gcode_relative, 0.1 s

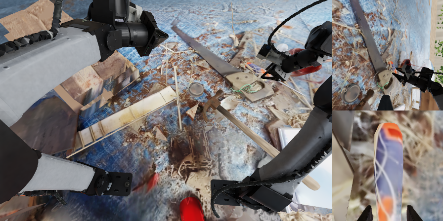R 462 -382 21, 28 26 -92, 83 -55 10, 39. L 439 39 223, 56 -66 -50, 15 -51 84, 0. Camera 51 -4 567, 37 6 -93, 7 -100 -4

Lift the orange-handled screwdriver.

T1 G91 G1 X0.0 Y0.0 Z0.0 A0.0 B0.0 C0.0 S34.9
